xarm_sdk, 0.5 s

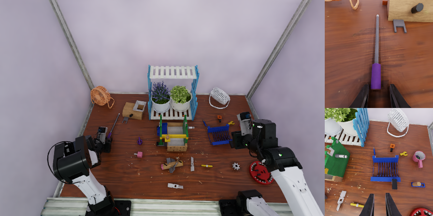R 259 -273 239, 73 10 -67, 13 -99 0, 18. L 359 383 13, 83 -15 -54, -18 -98 0, 32. Camera -115 58 882, 64 0 -77, 0 -100 0
right.set_servo_cartesian([258.6, -272.9, 239.0, -179.8, -47.8, 7.2])
right.set_gripper_position(163)
left.set_servo_cartesian([358.8, 383.4, 12.9, 179.7, -57.2, -10.3])
left.set_gripper_position(297)

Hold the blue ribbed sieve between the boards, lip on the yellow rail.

right.set_servo_cartesian([258.4, -272.8, 239.0, -179.8, -47.8, 7.2])
right.set_gripper_position(166)
left.set_servo_cartesian([366.5, 386.2, 13.8, 180.0, -57.8, -10.1])
left.set_gripper_position(299)
